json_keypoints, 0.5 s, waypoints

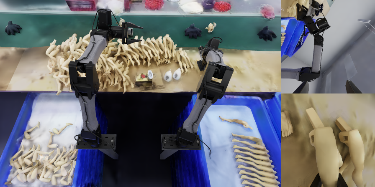R 458 -430 75, 33 -33 -89, 18 -90 40, 22. L 466 -4 330, -3 -100 -6, 59 -7 80, 55. Camera -162 -7 884, 46 0 -89, 0 -100 1
{"right": {"points": [418.4, -391.4, 181.2, 454.3, -411.6, 66.6, 461.8, -449.3, 83.2]}, "left": {"points": [469.6, 115.6, 337.7, 487.6, -6.7, 360.2, 443.4, -1.4, 300.2]}}

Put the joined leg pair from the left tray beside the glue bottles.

{"right": {"points": [418.6, -393.3, 164.0, 452.0, -423.5, 52.3, 455.6, -441.6, 60.1]}, "left": {"points": [469.6, 115.6, 337.5, 488.0, -6.8, 359.0, 442.9, -1.3, 299.7]}}
